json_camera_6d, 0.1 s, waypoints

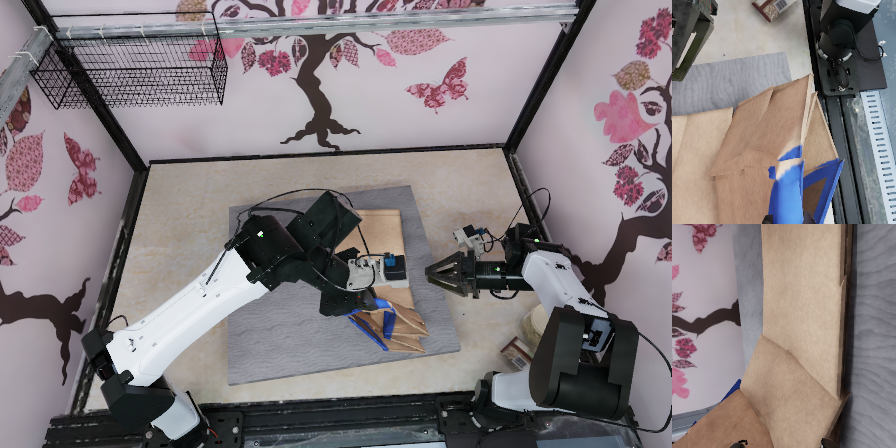R 205 107 829, -91 5 42, 38 51 77, 34. L 59 130 661, 64 49 59, -8 80 -59, 12. Camera 922, -1 -54 -84
{"right": {"position": [0.205, 0.107, 0.829], "rotation": [0.179, -0.857, 0.483, 0.382, 0.514, 0.768], "gripper": 0.034}, "left": {"position": [0.059, 0.130, 0.661], "rotation": [0.762, -0.334, -0.555, -0.077, 0.804, -0.589], "gripper": 0.012}}

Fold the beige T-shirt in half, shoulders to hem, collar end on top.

{"right": {"position": [0.205, 0.108, 0.829], "rotation": [0.173, -0.856, 0.486, 0.386, 0.513, 0.767], "gripper": 0.036}, "left": {"position": [0.054, 0.101, 0.678], "rotation": [0.797, -0.279, -0.536, -0.129, 0.787, -0.603], "gripper": 0.000}}
